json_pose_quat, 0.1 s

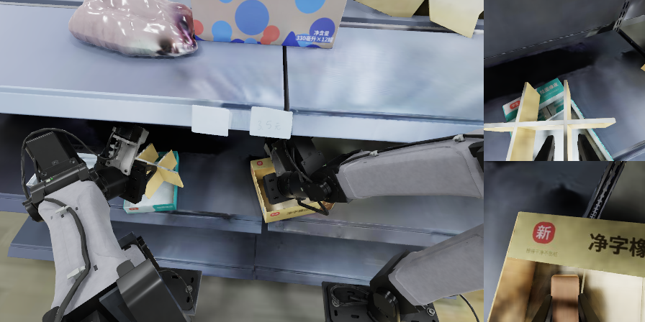R 252 -20 28, 49 31 -82, 44 -89 -7, 23. L 213 266 115, 79 -26 -55, -34 -94 -4, 24. Camera -125 41 574, 64 3 -77, 8 -100 2
{"right": {"position": [0.252, -0.020, 0.028], "rotation": [0.101, -0.931, -0.207, -0.284], "gripper": 0.023}, "left": {"position": [0.213, 0.266, 0.115], "rotation": [0.065, 0.865, -0.163, 0.470], "gripper": 0.024}}

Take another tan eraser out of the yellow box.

{"right": {"position": [0.247, -0.021, 0.034], "rotation": [0.111, -0.925, -0.208, -0.297], "gripper": 0.017}, "left": {"rotation": [0.064, 0.865, -0.163, 0.471], "gripper": 0.023}}
